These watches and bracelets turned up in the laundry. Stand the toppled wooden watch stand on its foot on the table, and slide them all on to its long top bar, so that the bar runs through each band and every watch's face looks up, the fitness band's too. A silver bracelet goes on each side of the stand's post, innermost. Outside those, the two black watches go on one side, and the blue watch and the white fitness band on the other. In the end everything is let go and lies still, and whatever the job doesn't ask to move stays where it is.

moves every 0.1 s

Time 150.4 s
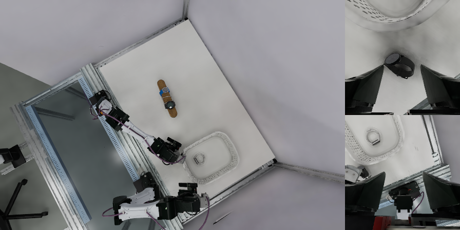C582 R527789188557582505509500400085 L503840241545589488459508409085

L503451509503498496500
L500455509503498496500
L497459508502498496500
L495462506502498495500
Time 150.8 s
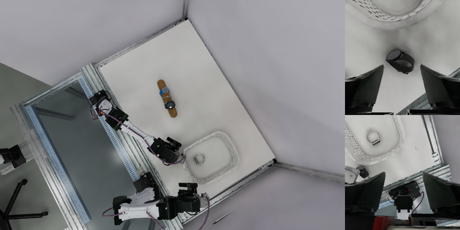C582 R527789188556582505509500400085 L502837242543590490459509409085

L496463504500498494500
L496464503500498493500
L496465504500498493500
L496466503499498493500
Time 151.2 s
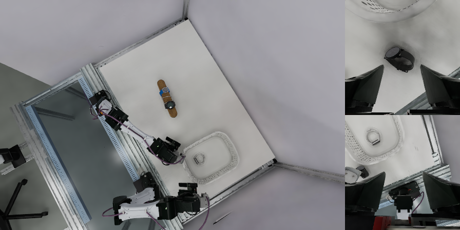C582 R527789188556582505509500400085 L500839242541591491459509409085

L499466502499498492500
L501465502498498491500
L504463501498497491500
L506461501498497490500
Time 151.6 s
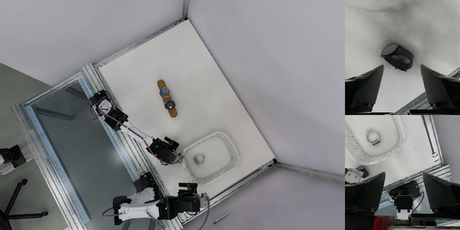C582 R527789188556582505509500400085 L498841243539592491458509410085

L508459500498497490500
L508459501498498490500
L507459501498498490500
L507459502498498491500
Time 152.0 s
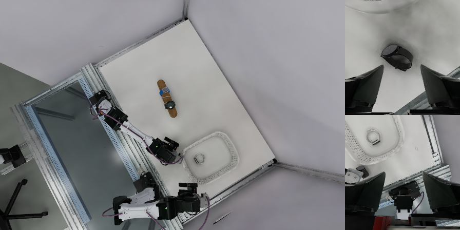C582 R527789188556582505509500400085 L498839242540591490458508409085

L506461501498498491500
L506469502499498493500
L504481503500498495500
L502493503
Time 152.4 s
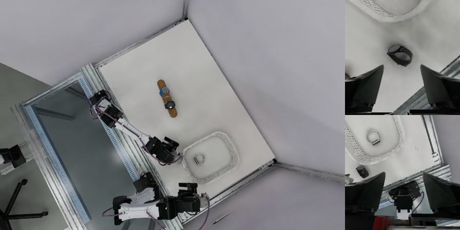C582 R527789188556582505509500400085 L500830242547587488460509409085

L501501503
L500502502
L499502501
L499502500
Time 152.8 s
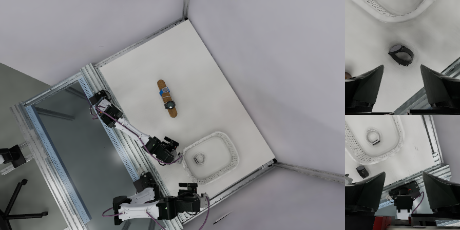C582 R527789188556582505509500400085 L500830242548587489461510409085

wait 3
L501500502497502501500
L501500504494504501500
L501498508487508501500
L502496512481511501500
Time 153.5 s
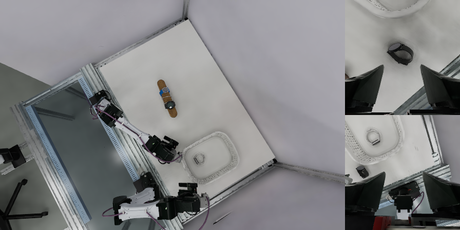C582 R527789188556582505509500400085 L498832244545588485459505409085

L506490514476514499500
L510485509473516497500
L509486500476516496500
L505490493480515496500
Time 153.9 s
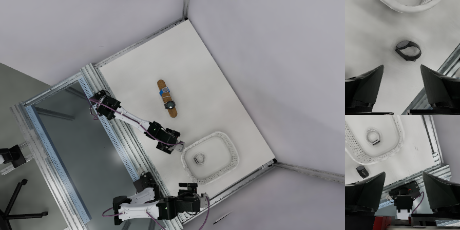C582 R527789188556582505509500400085 L500829251542584466454487412085

L502493488486513496500
L499495489491510496500
L501497490493508496500
L502499492495506496500
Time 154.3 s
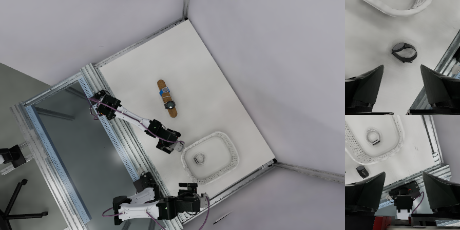C582 R527789188556582505509500400085 L500829249541581458449482416085

L503505492496505497500
L503510491497505497500
L503516490497505498500
L502522490497505499500
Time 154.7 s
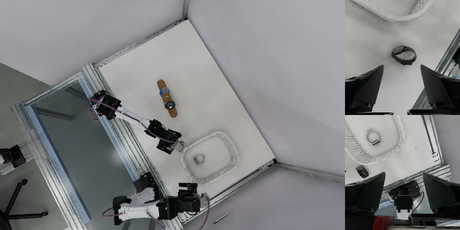C582 R527789188556582505509500400085 L502829248543579456449482416085

L502527490498504500500
L502532490498504501500
L501534489499504501500
L500532489499504501500
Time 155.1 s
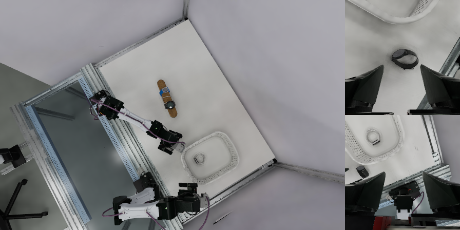C582 R527789188556582505509500400085 L503833247543578456448482417085

L499526490498504501500
L499523492498503501500
L500522493498503501500
L499524493499503501500
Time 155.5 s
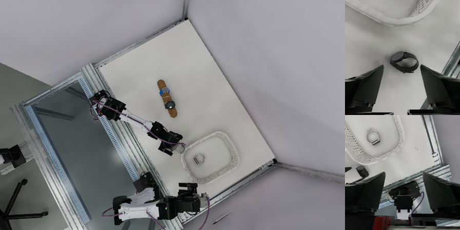C582 R527789188556582505509500400085 L504836246544578455447482417085

L498525493499503502500
L498525493499503502500
L498524493499503502500
L498521494499502501500
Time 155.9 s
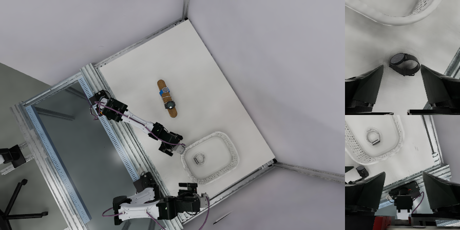C582 R527789188556582505509500400085 L504839245543578455447482417085

L498518495
L498516496
L498516497
L497516498
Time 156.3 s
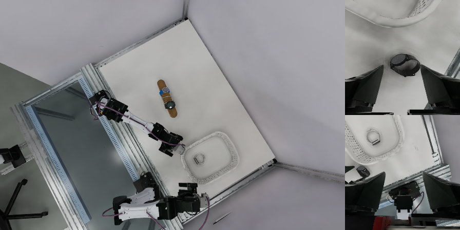C582 R527789188556582505509500400085 L505839244543578455447482417085

L496517498
L496515498
L497510498
L499503497
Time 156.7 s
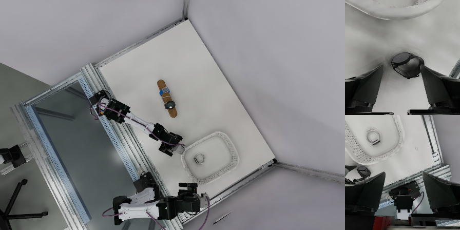C582 R527789188556582505509500400085 L504844244542579455447481417085

L500498497
L500497497
L499498499
hold
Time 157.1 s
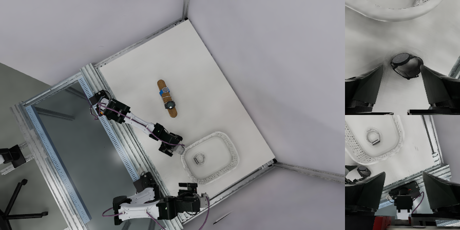C582 R527789188556582505509500400085 L504843244542578454446481418085

hold
L500499500500501500476
L500499500500501500476
L500499500500500500482
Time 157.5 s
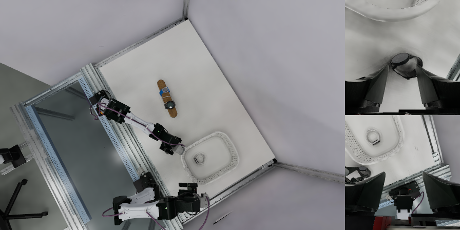C582 R527789188556582505509500400085 L503843243541578453446480418062

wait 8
L500494501
L500489501
L500476501
L501463500
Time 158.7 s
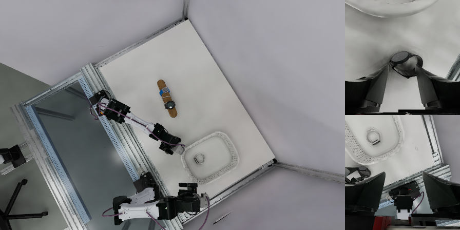C582 R527789188556582505509500400085 L502844244540580454446480418061

L503454499
L504448498499500497500
L501453501499500497524
L498461504499500498524
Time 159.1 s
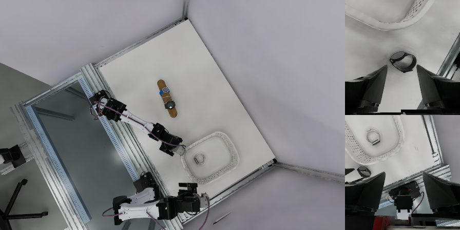C582 R527789188556582505509500400085 L504834243540579454446480418075

L495472508500500499518
L494479510
L495482510
L495484509
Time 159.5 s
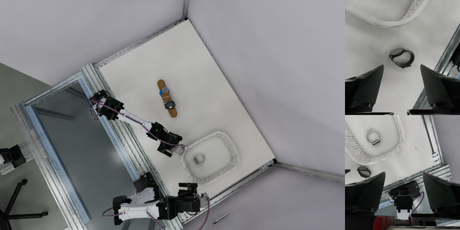C582 R527789188556582505509500400085 L502830244540579454446480418084

L495490510
L495495511
L496498511
L498496509
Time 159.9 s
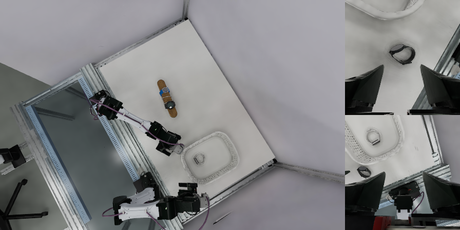C582 R527789188556582505509500400085 L500832246538581455446480418084

L502491506498500497500
L504487504497500496500
L505485503497500495500
L505486503497500496500
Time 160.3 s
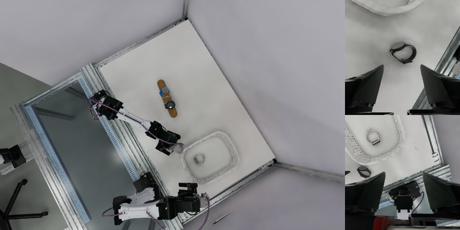C582 R527789188556582505509500400085 L499832247538581455446480418084

L504486503497500496500
L504487502497500496500
L503492501498501497500
L501497499
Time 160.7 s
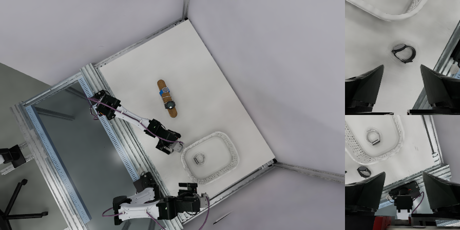C582 R527789188556582505509500400085 L500828247542578453445480419084

L500502499
L499504500
L499504500
L499504500
L499504500
L499504500
L499504500
L499504500
L499504500
L499505498504500501500
L499506496508500501500
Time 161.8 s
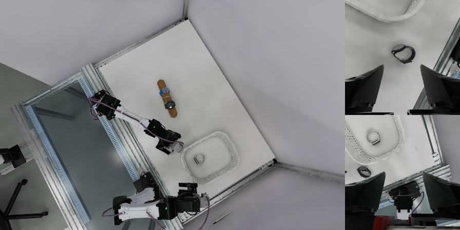C582 R527789188556582505509500400085 L501828247542578453445480419084

L498508492515500501500
L499509489522500501500
L498508487526500500500
L496510491529499500500
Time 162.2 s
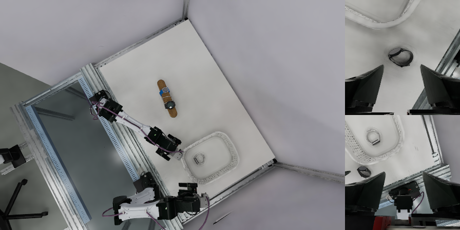C582 R527789188556582505509500400085 L501830241541583463442493419084

L495511498530498500500
L496512502531497501500
L497511507527497501500
L497509510522497501500
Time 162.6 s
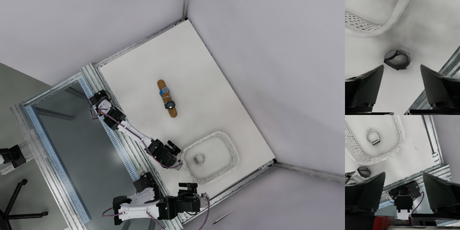C582 R527789188556582505509500400085 L500833236541589482441510420084

L497511514516497501500
L500511513511498500500
L504513511508498499500
L505515509506498499500
